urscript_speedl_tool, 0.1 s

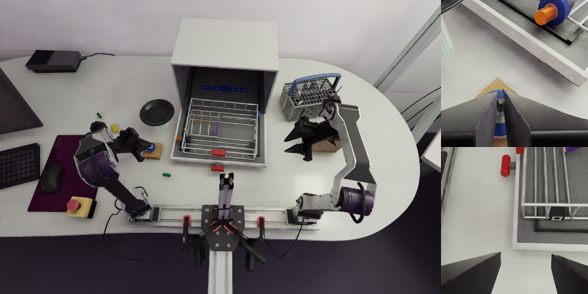R 248 726 404, -57 82 8, 10 -4 99, 41. L -294 845 473, 56 71 43, 62 -2 -79, 8. Camera 920, 1 88 48, 100 -1 0

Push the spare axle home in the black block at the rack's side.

speedl(in_tool([0.000, 0.000, 0.000, 0.00, 0.00, 0.00]), a=5) # right
rq_move(136) # right
speedl(in_tool([0.072, 0.013, -0.068, -0.02, 0.00, -0.20]), a=5) # left
rq_move(255) # left
